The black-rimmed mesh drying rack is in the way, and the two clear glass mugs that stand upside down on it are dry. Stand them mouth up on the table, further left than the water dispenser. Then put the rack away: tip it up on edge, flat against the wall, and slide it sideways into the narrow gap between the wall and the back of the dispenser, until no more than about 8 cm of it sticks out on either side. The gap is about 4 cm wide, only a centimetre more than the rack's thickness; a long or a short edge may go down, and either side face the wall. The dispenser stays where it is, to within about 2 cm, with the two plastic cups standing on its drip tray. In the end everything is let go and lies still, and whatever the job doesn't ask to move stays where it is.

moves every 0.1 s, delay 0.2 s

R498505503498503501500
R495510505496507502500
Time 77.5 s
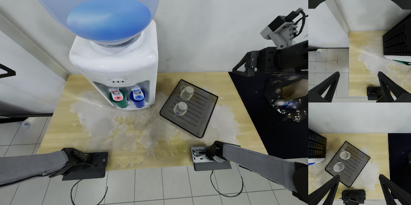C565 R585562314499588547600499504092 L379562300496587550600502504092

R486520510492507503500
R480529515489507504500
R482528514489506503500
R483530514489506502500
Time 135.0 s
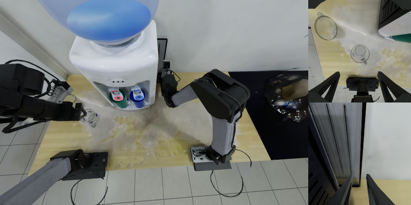C565 R518613363495508600600497505033 L416604280496598519600502506091

R525465452494501502500
R525461456495501503500
R520459466499501505500
R513480481498501503500
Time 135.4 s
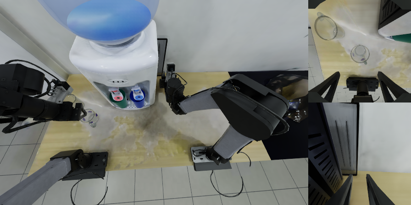C565 R523605350495513599600496506033 L416604280496598519600502506091

R509502488496501500500
R506510492495500499500
R505507493497500500500
R505504494
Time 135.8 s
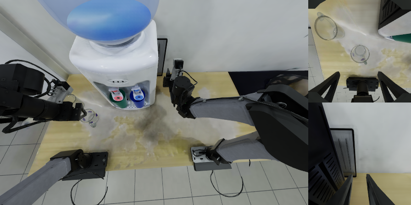C565 R525595345495511599600500505033 L416604280496598519600502506091

R505502494
R504500495
R502495497
R501493499
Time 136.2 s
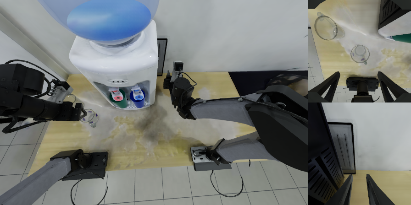C565 R526598344495514599600499505033 L416604280496598519600502506091

R500496500
hold
hold
hold
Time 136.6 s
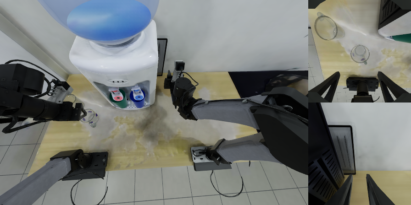C565 R527596343495513599600501505033 L416604280496598519600502506091

hold
hold
hold
hold
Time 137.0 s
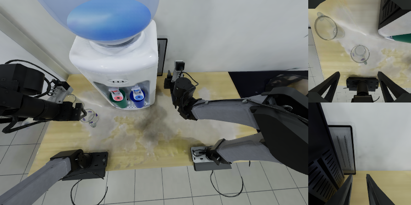C565 R527596343495513599600501505033 L416604280496598519600502506091

hold
hold
hold
hold
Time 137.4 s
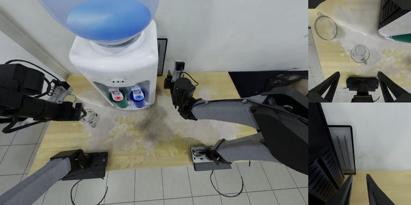C565 R527596343495513599600501505033 L416604280496598519600502506091

hold
hold
hold
hold
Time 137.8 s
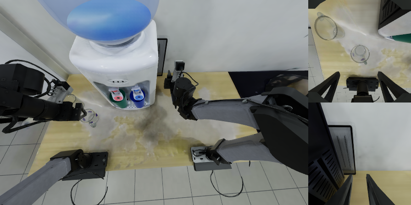C565 R527596343495513599600501505033 L416604280496598519600502506091

done
